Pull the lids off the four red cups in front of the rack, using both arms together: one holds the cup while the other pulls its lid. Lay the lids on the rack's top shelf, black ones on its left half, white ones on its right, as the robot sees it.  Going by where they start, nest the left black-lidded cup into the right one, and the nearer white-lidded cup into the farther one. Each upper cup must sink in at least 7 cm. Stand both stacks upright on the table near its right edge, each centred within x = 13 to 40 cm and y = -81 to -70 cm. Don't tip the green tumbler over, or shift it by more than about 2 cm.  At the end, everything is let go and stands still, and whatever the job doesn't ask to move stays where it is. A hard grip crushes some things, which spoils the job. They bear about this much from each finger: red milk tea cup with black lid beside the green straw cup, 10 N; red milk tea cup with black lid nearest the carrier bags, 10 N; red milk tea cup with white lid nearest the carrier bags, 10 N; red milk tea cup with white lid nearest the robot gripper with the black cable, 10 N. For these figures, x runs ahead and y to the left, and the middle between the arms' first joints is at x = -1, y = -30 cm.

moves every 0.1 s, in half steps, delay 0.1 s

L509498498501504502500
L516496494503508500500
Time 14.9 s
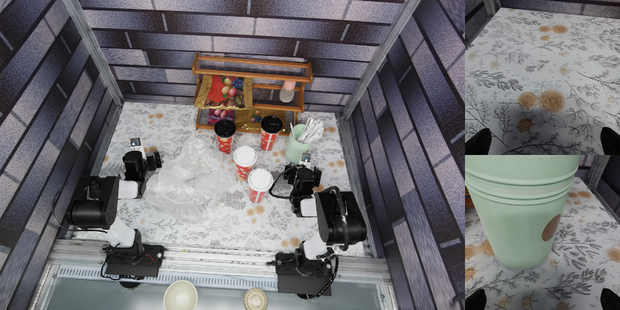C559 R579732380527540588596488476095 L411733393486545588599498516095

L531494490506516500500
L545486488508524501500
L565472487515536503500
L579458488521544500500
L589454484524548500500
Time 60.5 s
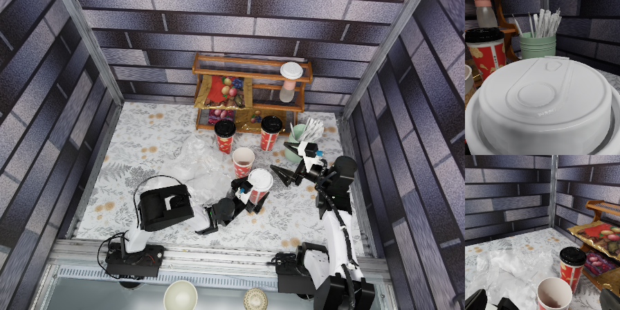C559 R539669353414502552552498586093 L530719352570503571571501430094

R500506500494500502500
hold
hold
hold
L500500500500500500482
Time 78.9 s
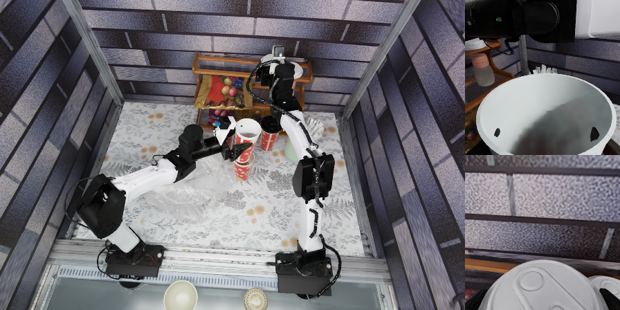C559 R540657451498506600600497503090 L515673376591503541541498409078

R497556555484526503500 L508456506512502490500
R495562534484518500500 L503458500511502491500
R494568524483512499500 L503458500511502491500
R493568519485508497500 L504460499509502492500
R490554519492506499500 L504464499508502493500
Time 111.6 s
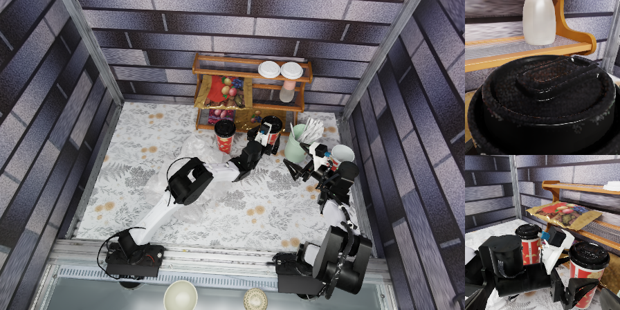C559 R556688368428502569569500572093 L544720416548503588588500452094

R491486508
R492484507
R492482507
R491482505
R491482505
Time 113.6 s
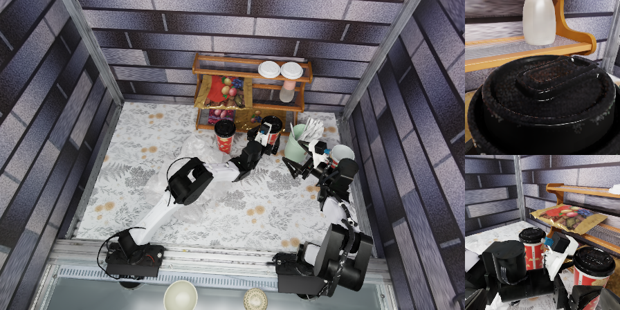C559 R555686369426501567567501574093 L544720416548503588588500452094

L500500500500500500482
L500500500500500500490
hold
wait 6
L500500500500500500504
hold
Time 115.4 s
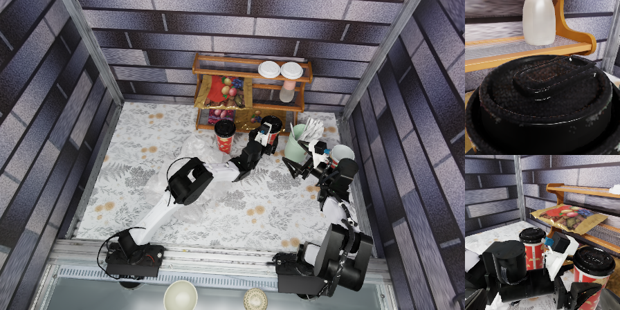C559 R555686369426501567567501574093 L544720416548503588588500452078

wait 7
L492484494
L485468489
L476448478
L468428472
L463410460502508499500
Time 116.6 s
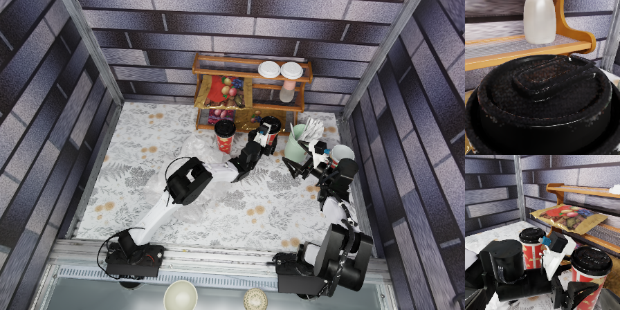C559 R555686369426501567567501574094 L543719414548505588588501452077

L463396450505518496500
L464396436505532493500
L466402429506544492500
L469412424506552492500
L474420420508556491500
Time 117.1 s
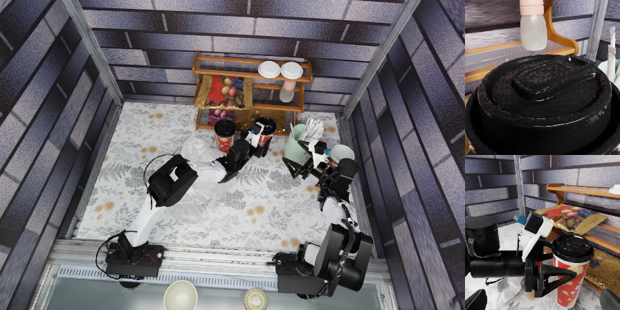C559 R555686369426501567567501574094 L535710405560508580580501440077

L477422415508560491500
L479424410508562491500
L479424410508562491500
L477424409509562489500
L477428409511562491500
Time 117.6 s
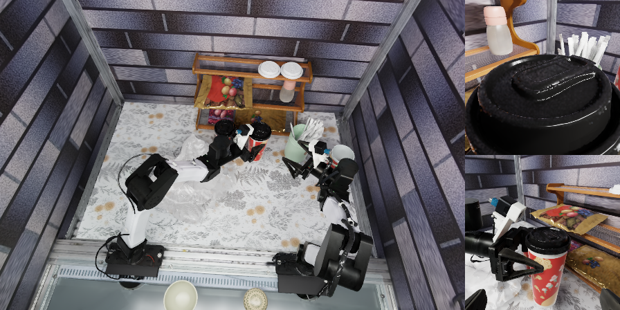C559 R555686369426501567567501574094 L528703393582509556557497418077

L476436407509562492500
R496496498 L478442416509554492500
R492494497500496500500 L481450422509548495500
R477484491500486500500 L485458436507536496500
R463472487500478500500 L488466449507526496500
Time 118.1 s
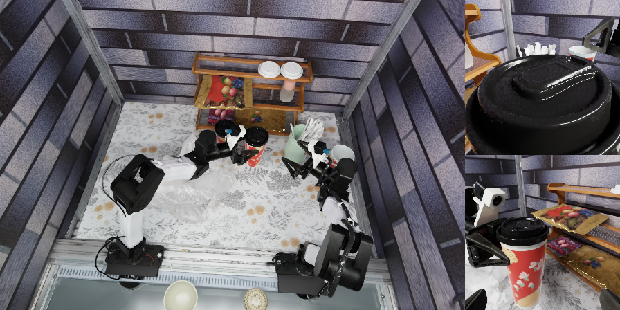C559 R554686369425501566566502575094 L524696383596505529529496404077

R448464482500470500500 L490474461506516498500
R443466480498468501500 L491478471504510499500
R459478483497476503500 L490478479506506498500
R464490492497484503500 L490476482506504498500
R469500500496490501500 L490476485506502498500
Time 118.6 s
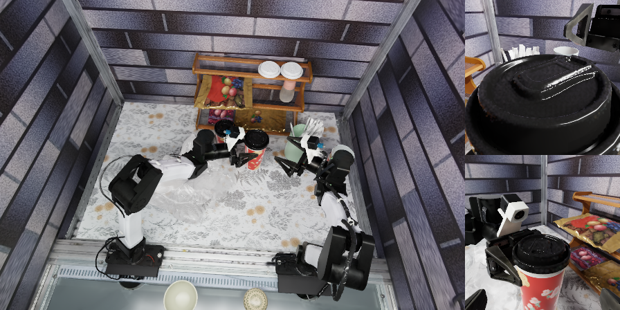C559 R545680367415500552552500585094 L524695379598504521521496402077

R468500506496494501500 L490476485506502498500
R476502512 L490476485506502498500
R485504516 L490476485506502498500
R489506518 L490476485506500498500
R490506519 L490476485506500498500
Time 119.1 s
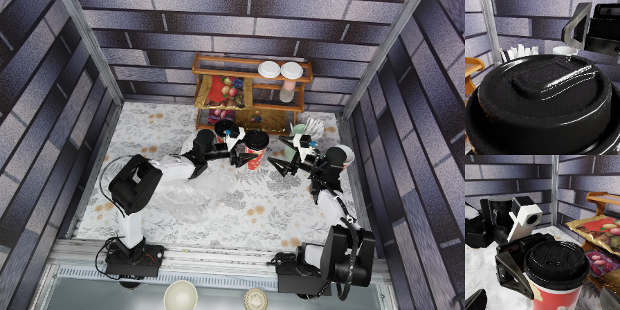C559 R538680366412500547547501588094 L524695379598504520521496402077

R490504519 L491476489506500498500
R490504519 L495482491
R493500516 L493486492
R498498513 L493486492
R502496509 L493486492
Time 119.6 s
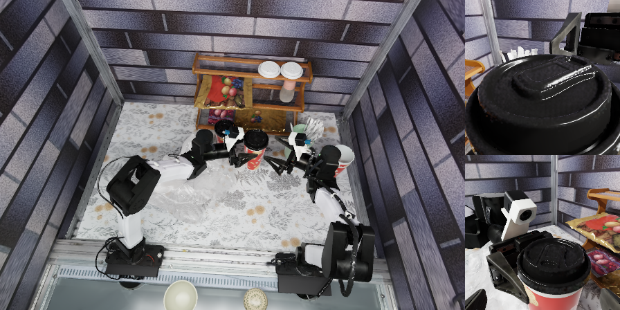C559 R535681368412501547547503588094 L524694378598504520520497402077

R504498507 L493486492
R504498507 L495486491
R504498507 L495488494
R504498507 L497492497
R504498507
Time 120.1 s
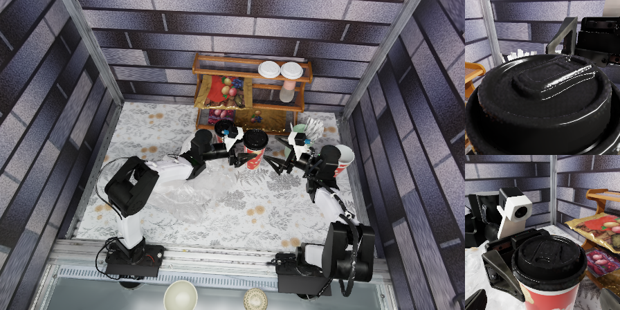C559 R535681369412501548548503588094 L523693377598503520520498402077

R504498507
R502498506
R501498504
hold
hold
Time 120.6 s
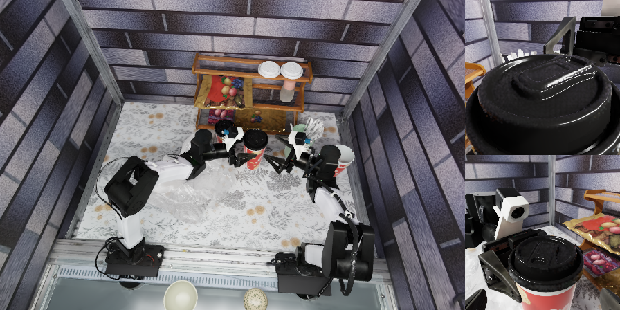C559 R536681369413501549549503587094 L523693377598503520520498402077

hold
hold
hold
R487502509
R476506518
R463508524
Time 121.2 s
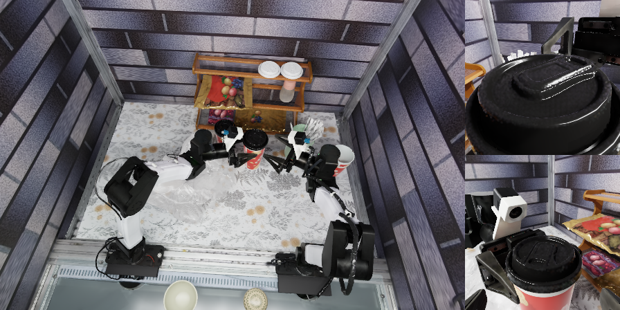C559 R534681370413501548548502587094 L523692377598503520520498402077

R462506527
R476502521
R480498520
R482498518
R477498517
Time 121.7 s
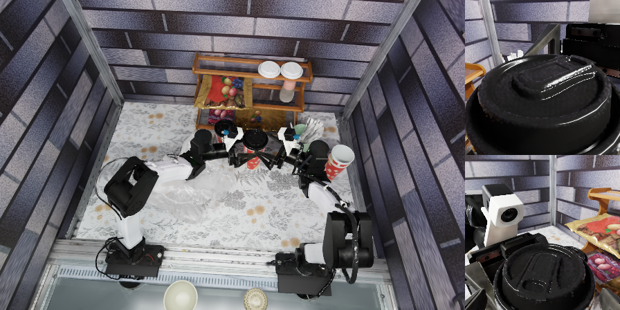C559 R528682374412501548548503588094 L523692377598503520520498402077

R485498513
R489498512
R488498510
R485500510
R485502510
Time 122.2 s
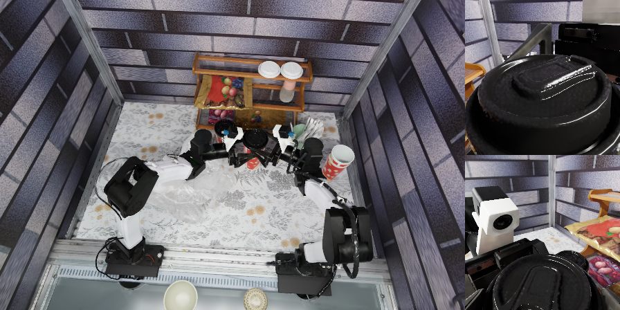C559 R524682376412501548548503588094 L523692377598503520520498402077

R486500512
R491500508
R495498504
hold
hold
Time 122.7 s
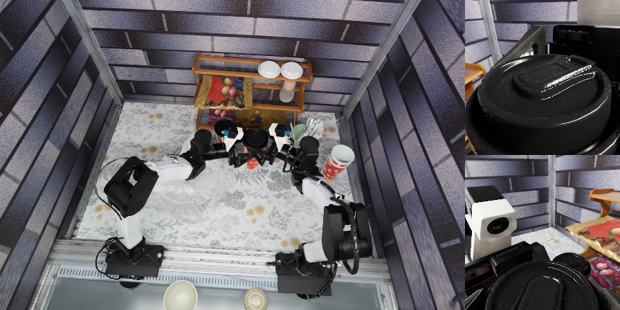C559 R522682378413502549549503587094 L523692377598503520520498402077

hold
hold
R500500500503498500493
R500500500503498500493
hold
hold
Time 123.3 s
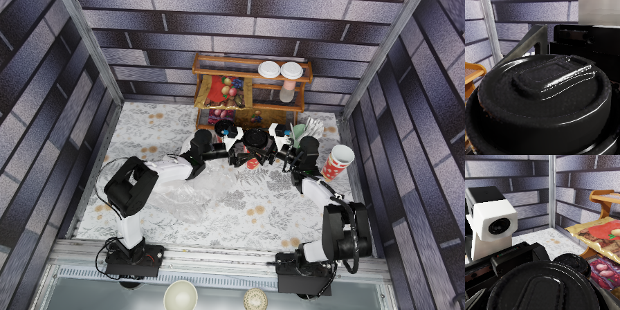C559 R522682378412501548548502588089 L523692377598503521521498402077

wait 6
R500494500503500500500 L500508497497502503500
R502486499506500500500 L500516497495502504500
R504474499511500501500 L497534497491502508500
R504460499517500501500 L496550495486502512500
R505446496523500502500 L493566495480502517500
R507434496529502504500 L492582494474502519500
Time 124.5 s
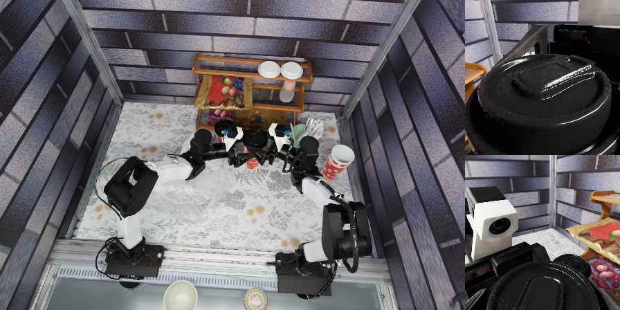C559 R521682378412501548548502588089 L523692377598503521521498402077

R509420495535502504500 L489598493471500522500
R510408494541502505500 L488612492467500526500
R510410494539502503500 L488612492467500526500
R513404494544504505500 L489610493467500526500
R515396495546504505500 L489610496467500526500
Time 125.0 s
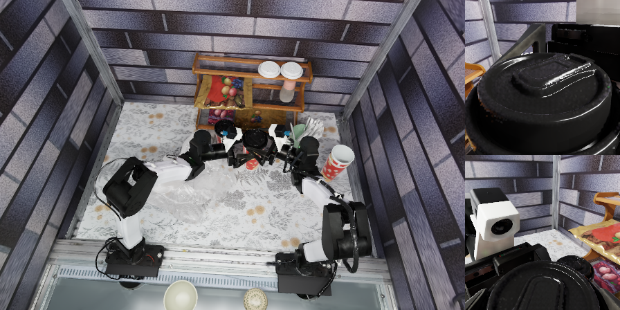C559 R521682377411500546546501589089 L522692376598502520520498402077

R516390494549506505500 L490610498467500526500
R518386493551506507500 L490612498465500527500
R518386493549506505500 L490610498468500527500
R514426488532504504500 L495568504482498516500
R509460492515504503500 L498540507491498508500
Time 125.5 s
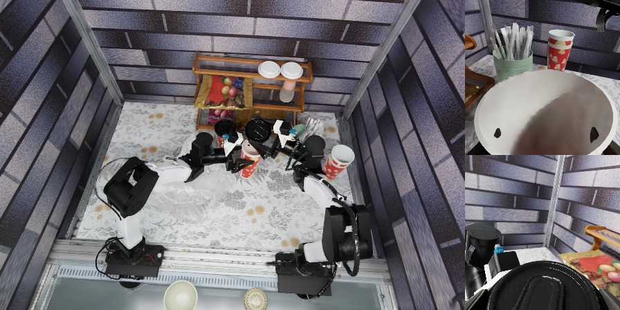C559 R522668377412488545547483587089 L521702375597514519520489403077

R509472492510502502500 L498534507492498507500
R509472492510502502500 L497532508494498505500
R509470492510502502500 L497532508494498505500
R506474492507502502500 L498532507494498505500
R506478492 L499530508494498505500
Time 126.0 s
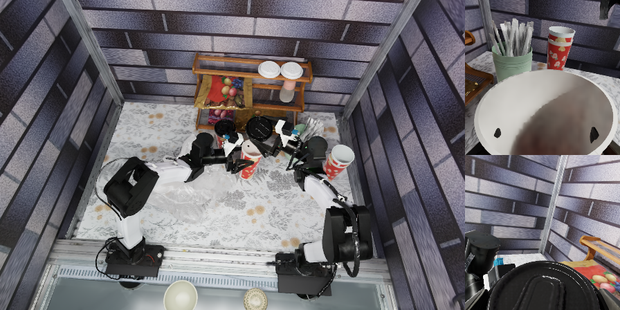C559 R523665376412485545547477585089 L521703375597515519520488403077

R505482493 L498530510494498505500
R506484495 L498530510494498505500
R506484495 L499528508494498505500
R506484495 L498528510495498504500
R506484495 L498528510495498504500
R506486495 L499528508495498504500
R506486495 L499528508495498504500
R506486495 L499528508495498504500
R506486495 L498528510495498504500
R506486495 L498528510495498504500
R503488495 L499524508
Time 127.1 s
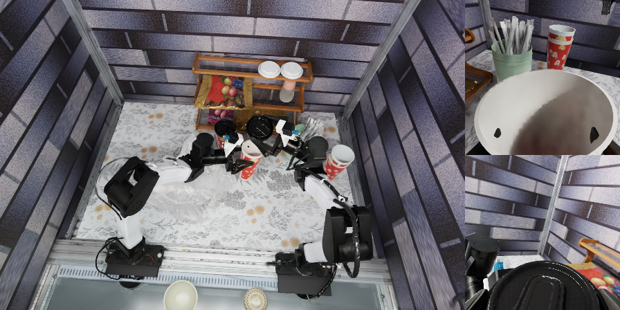C559 R523664376412484545548476584089 L521704375597516518521488403077

R503494497 L498520507
L498518507
R500506503 L498518507
R500506503 L498518507
R500506503 L498518507
R500506503 L498518507
R500506503 L498518507
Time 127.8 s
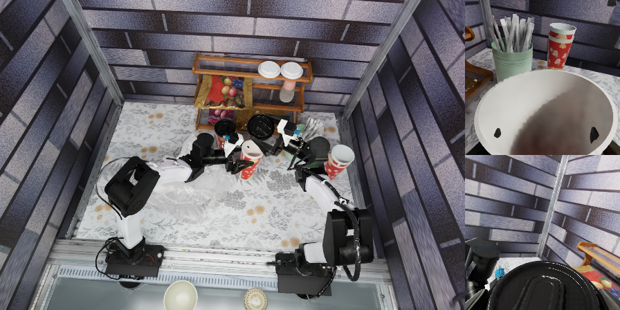C559 R524662375412483545548475584089 L521705375597516519521487403077

R500506503 L500512506
R501504502 L500504503
hold
hold
hold
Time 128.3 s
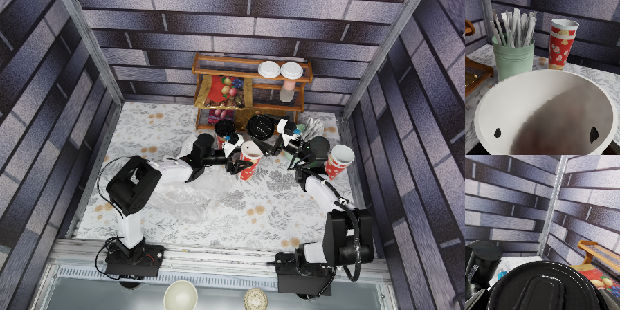C559 R524662375412483545548476584089 L521707376597517519521486403077

hold
R499500514497504500500 L508504506503496497500
R497500527497508500500 L516506513505490496500
R493498551496516501500 L532512525510482494500
R490502572494524500500 L544510533515476490500
R487510593490530501500 L557500536519472489500
R485514600489534499500 L563482543524470485500
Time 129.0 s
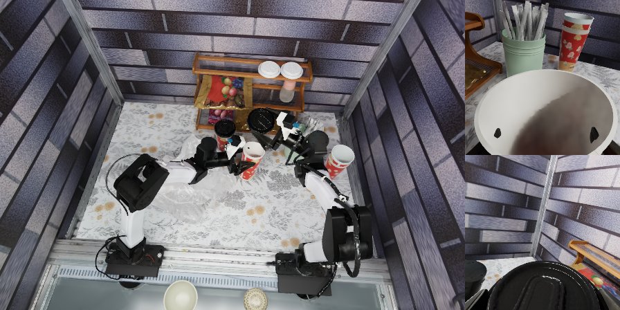C559 R524660382416483551554478581089 L524713379595518527529489405077

R488516594489532499500 L556462547524470482500
R491516594489534499500 L547454546523472483500
R491514597489536499500 L541456541521476487500
R488514603489536499500 L541460539519478489500
R491516576492528499500 L533466527516484491500
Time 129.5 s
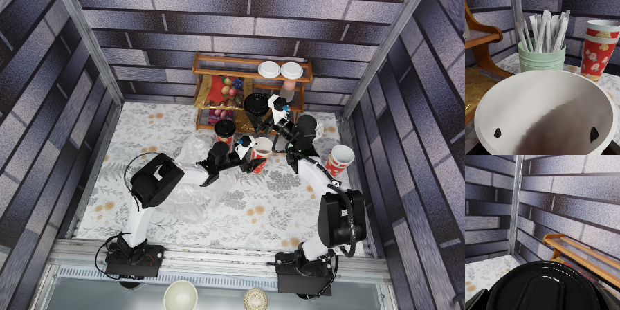C559 R521659399427486567568483571089 L533713386590511542542497409077

R493518577492528499500 L526480518512488492500
R491518582492530499500 L520488512510490494500
R485512597492534499500 L523492512510490494500
R487516571493526498500 L522488507510494494500
R490520572492528499500 L518496503510496494500
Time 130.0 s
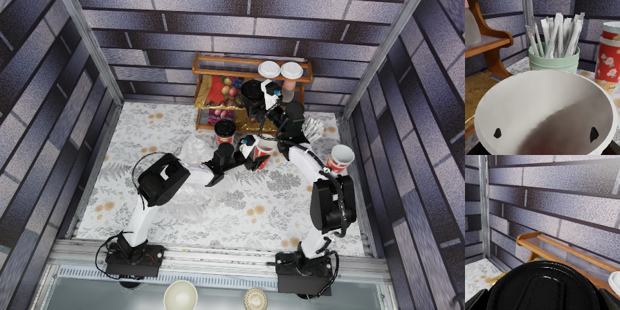C559 R519659415440489579580488559089 L536715390587508548548500412077

R491518579492530499500 L514502501509498492500
R486512594493534501500 L513512500508498493500
R486520570493526501500 L514506498508500493500
R489526570492526499500 L513496497508500493500
R490524577490528501500 L512492495506500495500
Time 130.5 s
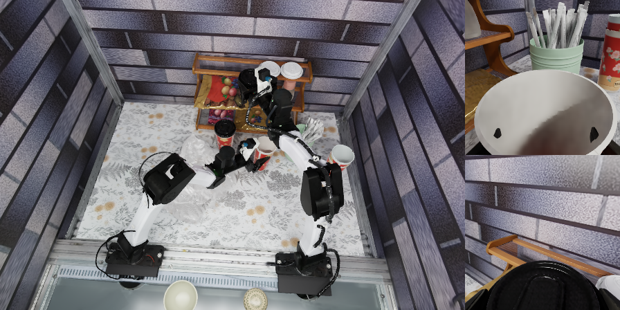C559 R518658429454491589589491545089 L537719390587507549549501413077

R486516591491532502500 L512496495505500496500
R483524594490534503500 L512496495
R483532594487534506500 L512496495
R486538573487528503500 L512496495
R489542567485526505500 L512494495
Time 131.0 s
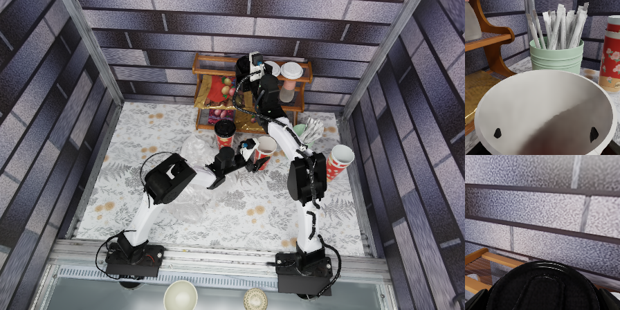C559 R516656446472491596596494528089 L537719390587505550550502413077

R489542564485526505500 L510494497
R488534550490518503500 L507496496
R487546543489516502500 L506496498
R484556543487514500500 L506494498
R482546534492510499500 L506494498
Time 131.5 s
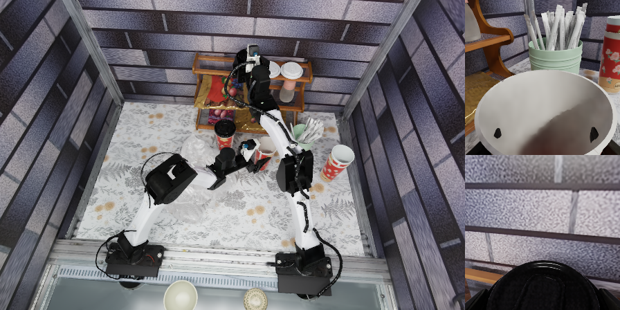C559 R516656456486493599599499514089 L537719390587505550550502413077

R481560530489508499500 L506496498
R481570524487506498500 L506496498
R480556520492504499500 L506496498
R479560515493502498500 L506496498
R479558513493500498500 L506496498
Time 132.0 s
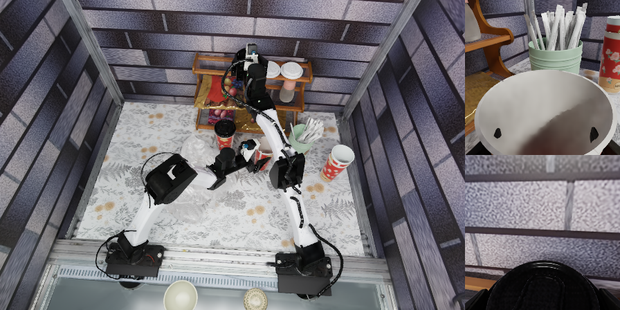C559 R516660460491495599600500509089 L537719390587505550550502413077

R478554511 L504496499
R480540507 L504494499
R480530507 L501496502
R481528506 L501496502
R480512501506498500500 L501496502
